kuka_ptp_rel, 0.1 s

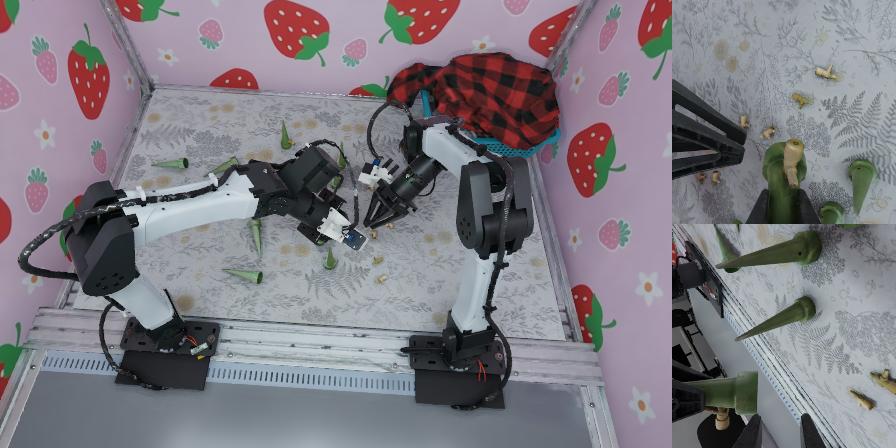R joints 16 113 85 -87 -46 -24, 247 -111 126, -48 61 -64, 26 -59 -76, 22. L joints -53 92 70 -34 16 73, 209 -51 151, 9 -60 -80, -74 50 -46, 16. Camera -186 -38 876, 49 1 -87, 6 -100 2

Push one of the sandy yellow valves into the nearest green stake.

R: PTP_REL {A1 0.32, A2 0.11, A3 0.95, A4 1.47, A5 3.16, A6 -0.18}
R: GRIP(22.8)
L: PTP_REL {A1 -2.36, A2 -0.21, A3 1.73, A4 -4.80, A5 -2.15, A6 -4.00}
L: GRIP(0.0)
